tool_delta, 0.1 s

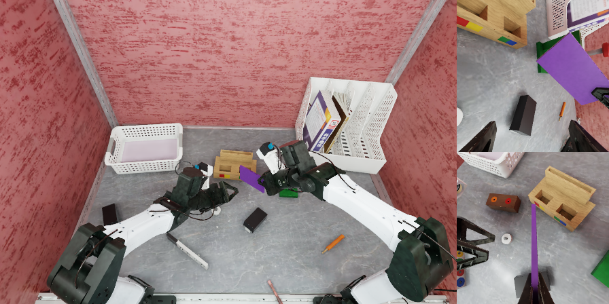R 125 699 464, -52 75 42, 78 21 59, 6. L 13 749 439, 72 52 46, 63 -77 -9, 77. Camera 884, 2 77 64, 100 -2 0

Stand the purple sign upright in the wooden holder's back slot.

R507495504487518518494 L493501508493498480501
